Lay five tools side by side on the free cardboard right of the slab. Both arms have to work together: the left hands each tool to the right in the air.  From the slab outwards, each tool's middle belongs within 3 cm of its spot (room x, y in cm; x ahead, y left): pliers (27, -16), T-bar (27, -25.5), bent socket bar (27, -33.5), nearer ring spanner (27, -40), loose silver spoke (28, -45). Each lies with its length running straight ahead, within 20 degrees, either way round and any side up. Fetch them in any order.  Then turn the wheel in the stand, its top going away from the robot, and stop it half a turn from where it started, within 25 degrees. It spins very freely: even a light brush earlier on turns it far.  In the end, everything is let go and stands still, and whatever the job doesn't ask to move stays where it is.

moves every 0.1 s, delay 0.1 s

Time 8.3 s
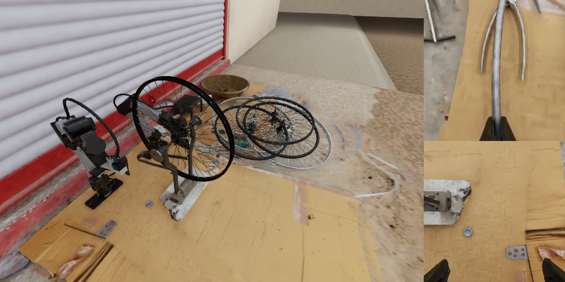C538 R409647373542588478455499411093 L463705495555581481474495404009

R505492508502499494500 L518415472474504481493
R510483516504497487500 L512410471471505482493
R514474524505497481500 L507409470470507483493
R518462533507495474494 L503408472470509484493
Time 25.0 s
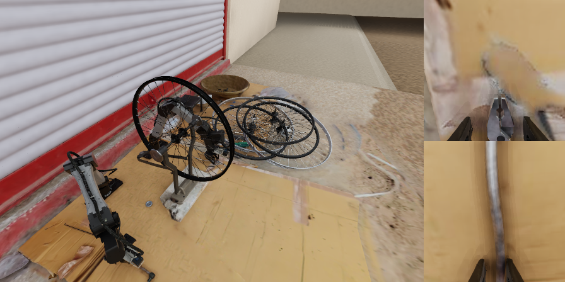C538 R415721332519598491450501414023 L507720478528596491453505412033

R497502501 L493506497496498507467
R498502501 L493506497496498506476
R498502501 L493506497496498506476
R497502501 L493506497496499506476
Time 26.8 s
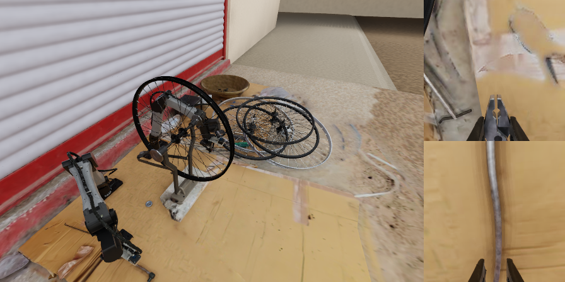C538 R412712333511599497449503414023 L499706489525597493454505411026

R508468494493500493500 L494499491494499503490
R508468494493500493500 L494499491494499503490
R508468494492500493500 L494498491494499503490
R508468494492500493500 L494499491494499503490
R508470494493500493500 L494498491494499503490
R507476495495500495500 L494499491494499503490
R507479496495500495500 L494499491494499503490
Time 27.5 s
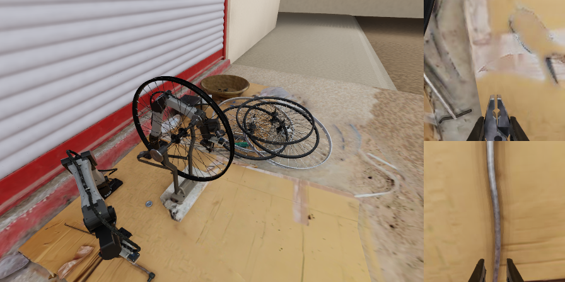C538 R412709332513599495449502414023 L499706489525597493454505411026

R507480496495500495500 L494499491494499503490
R506482497496500495500 L494498491494499503490
R506482497496500495500 L494498491494499503490
R506482497496500495500 L494499492495499503490
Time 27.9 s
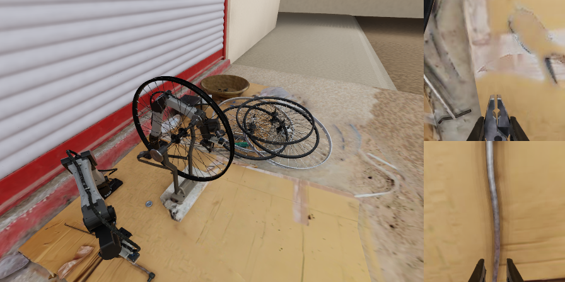C538 R412708332513599494449502414023 L499706489525596492454505411026

R506482497496500495500 L494499492495499503490
R506482497496500495500 L494499493495499503490
R506482497496500496500 L494499493495499503490
R505486497497500496500 L494499493495499503490
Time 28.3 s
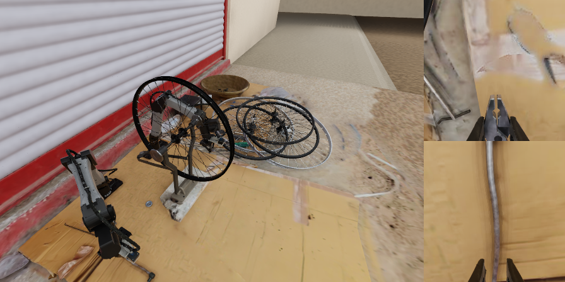C538 R413706332514599493449501414023 L499706489525596492454504411026

R504492498498500497500 L495499493495499503490
R503497500 L495498493495499503490
R503498500 L495498494496499503490
R502498500 L495499495497499503490
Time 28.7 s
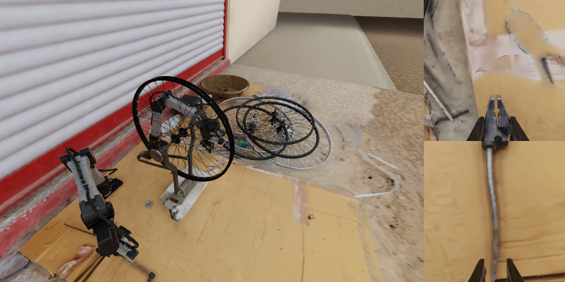C538 R413704332516598491449501414023 L498706488524597490454503411026

R502498500 L496498495497499502490
R503498500 L497498495497499502490
R503498500 L497498495497499502490
R502498500 L497498495497500502490
R503498500 L497498495497500502490
R503498500 L497498495497500502490
R502498500 L497498496497500502490
R502498500 L497498496498500502490
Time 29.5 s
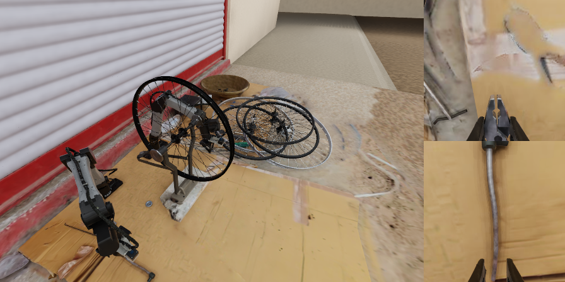C538 R413704332516598491449501414023 L498707488524597490455502411026

R503498500 L498498496
R502498500 L499498497
R503498500 L499498497
R502498500 L500498497
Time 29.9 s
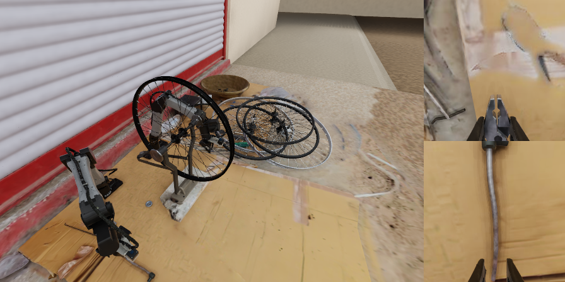C538 R413704332516598491449501414023 L497707488523597490454501411026

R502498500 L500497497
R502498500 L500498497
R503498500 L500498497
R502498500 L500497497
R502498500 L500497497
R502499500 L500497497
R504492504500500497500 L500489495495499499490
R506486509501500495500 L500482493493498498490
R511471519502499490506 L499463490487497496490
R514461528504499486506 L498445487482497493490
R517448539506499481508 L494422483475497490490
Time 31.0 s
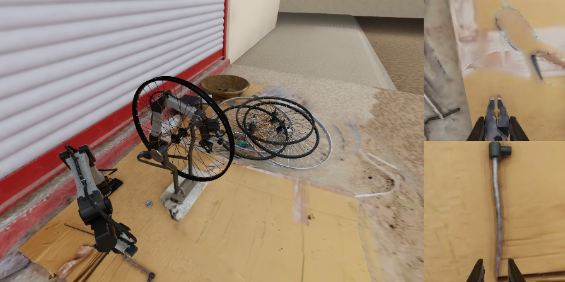C538 R415696334524597490450504414028 L496703485523596482455494411019

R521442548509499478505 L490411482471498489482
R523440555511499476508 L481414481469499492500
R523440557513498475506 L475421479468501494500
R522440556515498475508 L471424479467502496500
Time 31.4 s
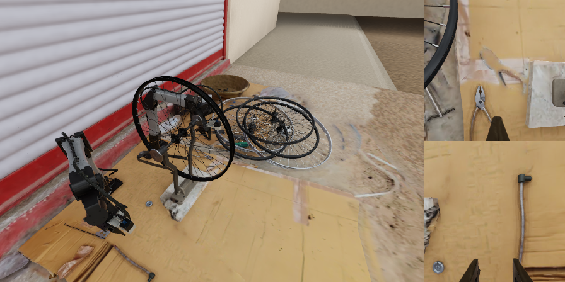C538 R421674346547588493454518413038 L495674481538583458455477414000

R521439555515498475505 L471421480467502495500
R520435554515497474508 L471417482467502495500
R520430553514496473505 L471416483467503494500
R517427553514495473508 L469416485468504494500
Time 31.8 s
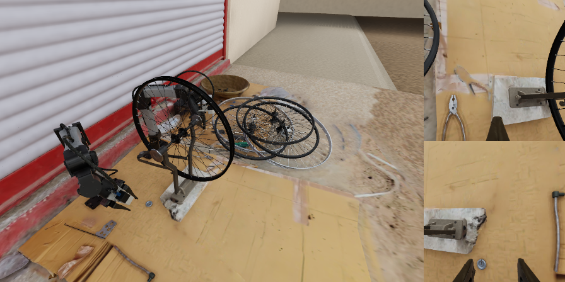C538 R426654361568573502463537415047 L488649477545563436452457424000

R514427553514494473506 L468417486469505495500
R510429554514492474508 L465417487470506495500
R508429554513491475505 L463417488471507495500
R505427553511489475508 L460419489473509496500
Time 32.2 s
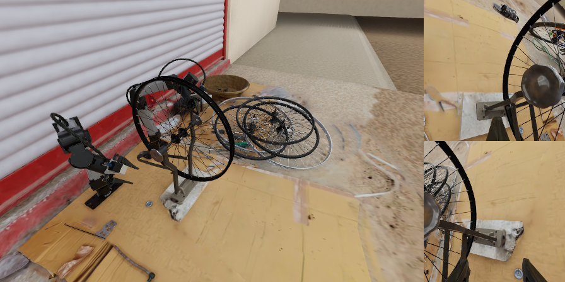C538 R427632377584552512479553418056 L479624475548539421447441439000

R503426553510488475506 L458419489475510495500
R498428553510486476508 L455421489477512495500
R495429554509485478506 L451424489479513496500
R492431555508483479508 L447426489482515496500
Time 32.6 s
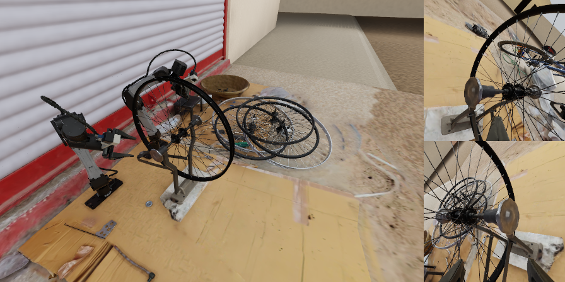C538 R426611394592530525502561421066 L466600472543517411440432458000

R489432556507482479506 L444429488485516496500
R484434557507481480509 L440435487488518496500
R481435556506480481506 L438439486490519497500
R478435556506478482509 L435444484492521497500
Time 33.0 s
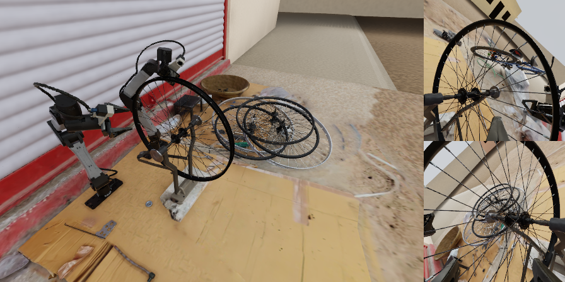C538 R420591413590509543528563427076 L449578469530502405431432477000

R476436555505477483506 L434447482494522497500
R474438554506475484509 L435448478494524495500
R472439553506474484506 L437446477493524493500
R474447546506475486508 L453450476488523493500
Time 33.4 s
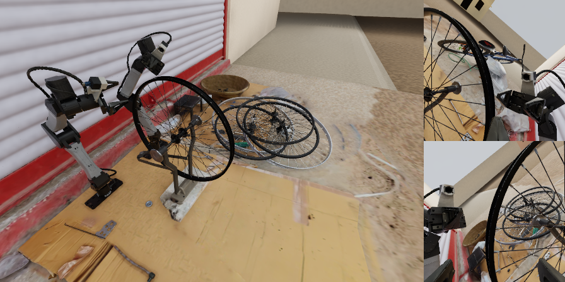C538 R410573432575492565556558442087 L424561461503494400423436501000

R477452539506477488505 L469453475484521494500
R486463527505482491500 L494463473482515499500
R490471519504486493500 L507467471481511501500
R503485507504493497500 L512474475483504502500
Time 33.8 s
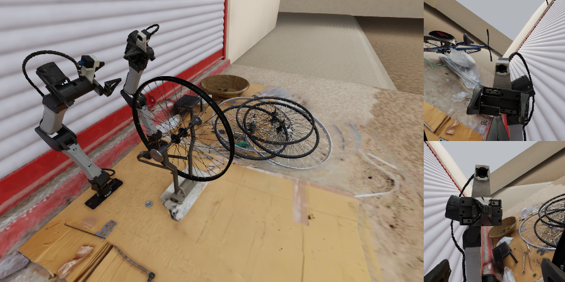C538 R399560445556482581576551459091 L411549453474482405424443532000

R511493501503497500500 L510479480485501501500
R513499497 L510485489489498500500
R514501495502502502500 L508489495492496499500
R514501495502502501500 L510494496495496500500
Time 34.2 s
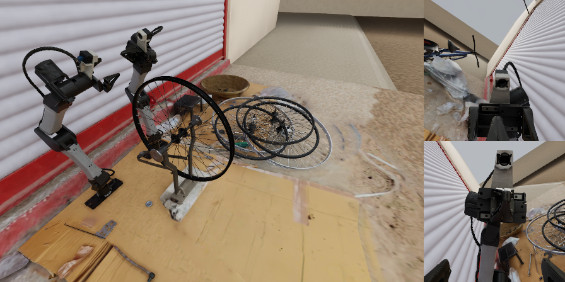C538 R398558446554480582577550461091 L412545449470473409426446540000

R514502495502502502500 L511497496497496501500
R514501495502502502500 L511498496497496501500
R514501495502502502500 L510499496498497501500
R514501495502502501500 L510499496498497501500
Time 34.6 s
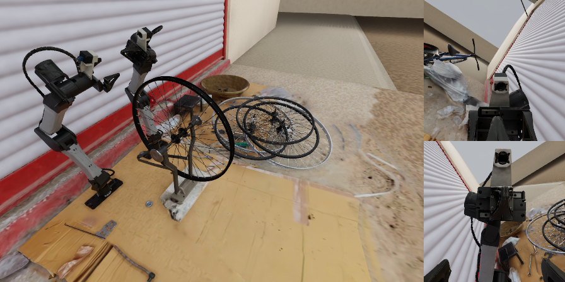C538 R398558446554481582577551461091 L413545449472471408426446540000

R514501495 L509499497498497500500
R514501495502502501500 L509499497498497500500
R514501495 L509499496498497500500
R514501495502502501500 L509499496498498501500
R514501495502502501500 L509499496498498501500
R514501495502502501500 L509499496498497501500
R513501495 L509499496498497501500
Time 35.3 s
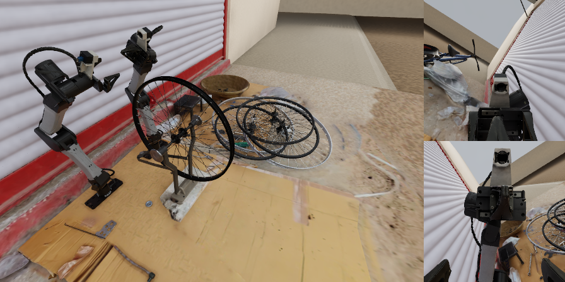C538 R399558446554481582577551461091 L413545449472471409425447540000

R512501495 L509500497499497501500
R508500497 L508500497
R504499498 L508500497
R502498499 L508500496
